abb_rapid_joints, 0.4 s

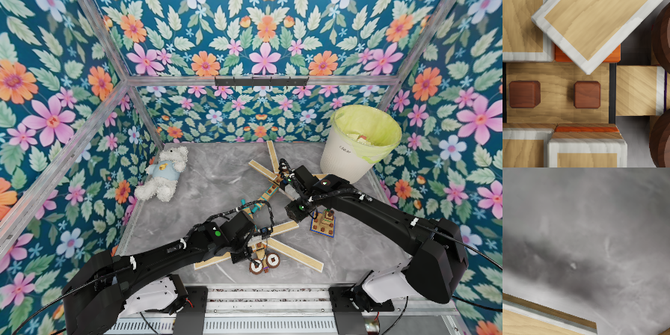R joints 37 89 71 -56 0 -1, 267 -108 130, 19 15 -97, 61 -79 -1, 52. L joints -53 73 41 -33 7 18, 152 72 78, 14 -39 -91, -95 -30 -1, 31. Camera -46 62 799, 62 0 -78, 0 -100 0
T_ROB_R: MoveAbsJ [36.7,89.3,70.7,-56.0,-0.4,-0.7], vmax, fine, tool0;
T_ROB_R: g_MoveTo 51.5;
T_ROB_L: MoveAbsJ [-52.8,73.3,40.9,-33.5,7.5,18.0], vmax, fine, tool0;
T_ROB_L: g_MoveTo 31.2;

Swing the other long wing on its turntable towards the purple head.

T_ROB_L: MoveAbsJ [-53.0,73.5,40.8,-33.1,7.5,17.8], vmax, fine, tool0;
T_ROB_L: g_MoveTo 46.3;
